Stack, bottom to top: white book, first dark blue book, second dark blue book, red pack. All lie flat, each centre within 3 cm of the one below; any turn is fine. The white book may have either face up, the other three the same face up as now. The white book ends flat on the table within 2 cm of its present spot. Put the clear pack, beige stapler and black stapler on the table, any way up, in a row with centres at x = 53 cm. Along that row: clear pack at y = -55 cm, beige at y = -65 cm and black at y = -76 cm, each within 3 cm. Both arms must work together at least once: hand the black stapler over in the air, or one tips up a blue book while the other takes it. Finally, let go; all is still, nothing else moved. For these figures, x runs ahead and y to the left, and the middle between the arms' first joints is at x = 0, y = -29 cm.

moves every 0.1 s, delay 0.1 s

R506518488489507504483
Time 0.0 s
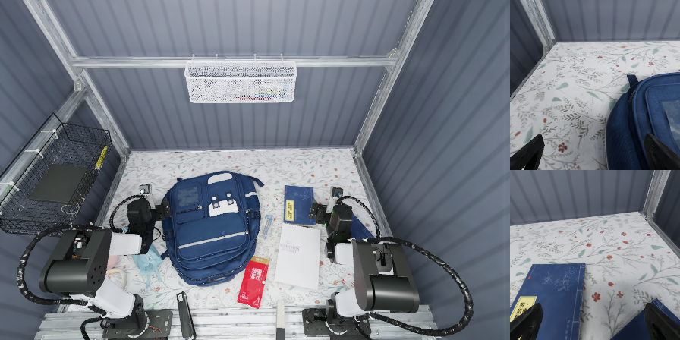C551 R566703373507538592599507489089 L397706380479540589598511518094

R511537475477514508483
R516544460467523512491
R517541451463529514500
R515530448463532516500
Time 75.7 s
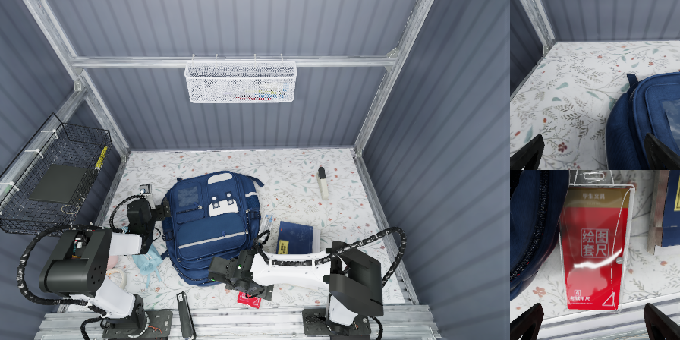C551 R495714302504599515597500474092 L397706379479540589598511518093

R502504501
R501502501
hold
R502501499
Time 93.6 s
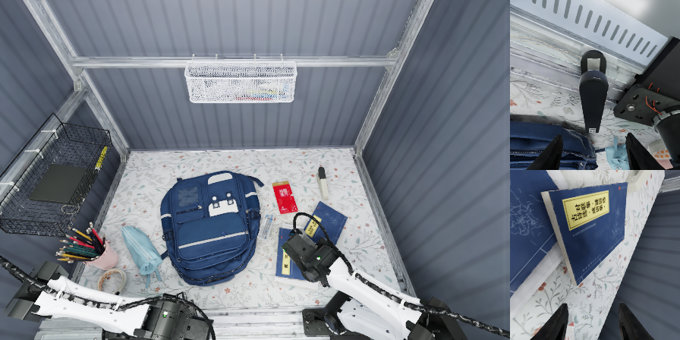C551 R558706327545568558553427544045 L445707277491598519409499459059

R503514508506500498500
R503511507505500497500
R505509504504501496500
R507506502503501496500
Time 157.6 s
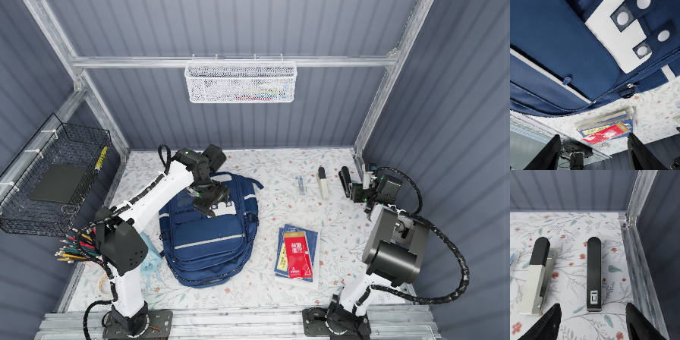C551 R599700391499552585600501501058 L468685353523597495553492585062

hold
hold
hold
hold
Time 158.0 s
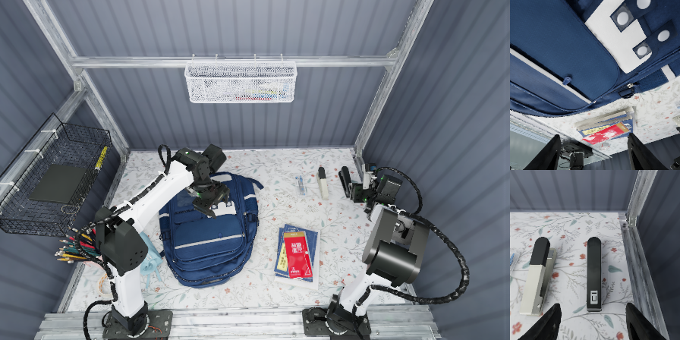C551 R599700391499552585600501501058 L468685353523597495553492585062

hold
hold
hold
hold
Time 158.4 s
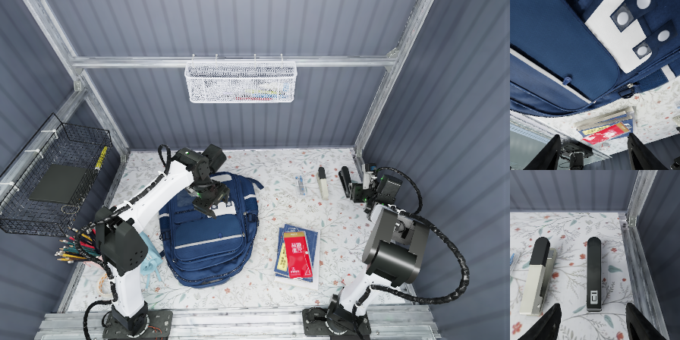C551 R599700391499552585600501501058 L468685353523597495553492585062

done
